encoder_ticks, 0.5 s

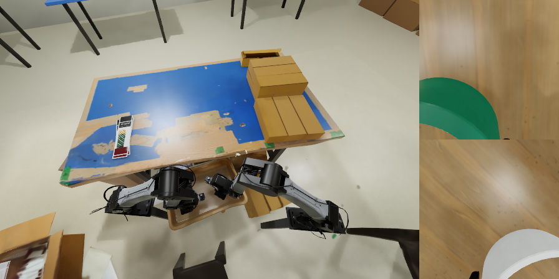R joints 71 152 68 19 2 4, 148 9 -203, 16 37 -91, 91 -41 0, 12. L joints -80 149 31 42 -3 -11, 52 161 -211, 10 -23 -97, -93 -37 0, 16. Camera -71 -3 735, 52 8 -85, 8 -100 -5
2853,3780,2816,2261,2072,2096,12,1141,3747,2404,2530,2012,1922,16

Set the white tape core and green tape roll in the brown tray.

2853,3775,2812,2290,2076,2106,28,1139,3732,2403,2523,2010,1914,34
